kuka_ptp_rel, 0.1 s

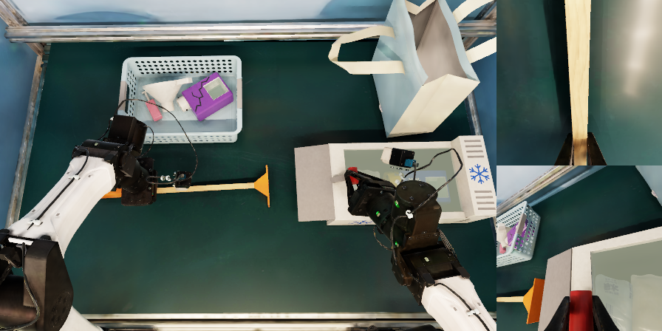R joints 11 69 31 3 -10 28, 345 -218 126, 77 30 -56, 1 -89 -46, 20. L joints -8 112 74 -51 6 79, 342 238 24, -1 -9 -100, -100 -3 1, 12. Camera 150 -1 853, 29 1 -96, 0 -100 -1

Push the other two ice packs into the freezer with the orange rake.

R: PTP_REL {A1 2.54, A2 0.74, A3 1.59, A4 -2.26, A5 4.27, A6 -1.31}
R: GRIP(0.0)
L: PTP_REL {A1 0.00, A2 -0.04, A3 -0.06, A4 0.13, A5 0.00, A6 0.00}
L: GRIP(36.7)
